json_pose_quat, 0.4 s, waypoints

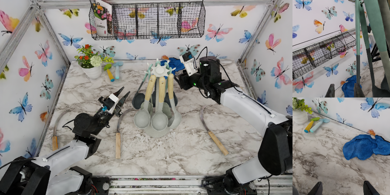R 433 -115 229, 72 49 -50, 55 -84 -3, 54. L 295 125 294, 72 -63 30, -52 -77 -37, 22. Camera -106 31 835, 56 1 -83, 0 -100 -2
{"right": {"position": [0.433, -0.115, 0.229], "rotation": [0.155, -0.831, -0.240, -0.477], "gripper": 0.054}, "left": {"position": [0.295, 0.125, 0.294], "rotation": [0.131, 0.502, -0.315, 0.795], "gripper": 0.022}}

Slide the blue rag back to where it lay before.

{"right": {"position": [0.473, -0.105, 0.189], "rotation": [0.146, -0.833, -0.235, -0.479], "gripper": 0.055}, "left": {"position": [0.293, 0.131, 0.304], "rotation": [0.122, 0.493, -0.307, 0.805], "gripper": 0.023}}
